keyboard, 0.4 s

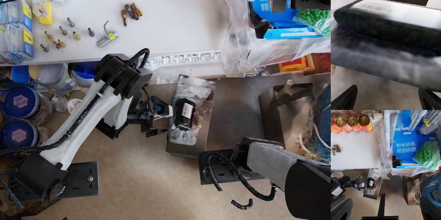R 236 404 288, -4 89 46, 100 1 7, 94. L 42 973 179, 86 50 4, 7 -4 -100, 88. Camera 1021, 4 98 21, 100 -4 0

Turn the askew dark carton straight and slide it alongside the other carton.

L> d33 r2 s6 l1 z4
